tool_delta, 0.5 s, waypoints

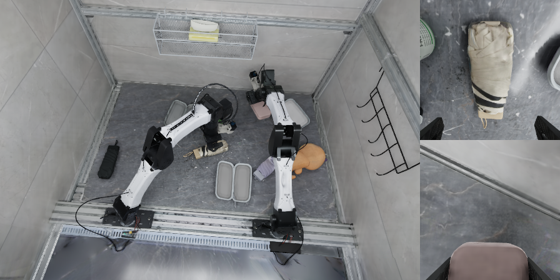R 247 898 801, -14 78 61, 93 -10 35, 69. L 19 891 522, -1 100 0, 34 0 -94, 93. Camera 985, 2 86 51, 100 -2 0

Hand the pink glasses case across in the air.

R471475517495499505459 L511501543499500499501
